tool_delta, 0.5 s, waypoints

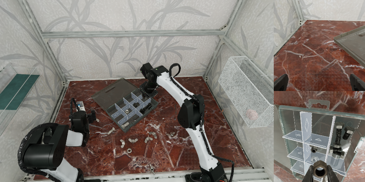R 46 696 577, -24 96 17, 71 29 -64, 20. L -330 735 489, -32 35 88, 95 7 31, 93. Camera 816, 0 74 67, 100 0 0

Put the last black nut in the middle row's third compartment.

R458472543510488501480 L500500500500500500500
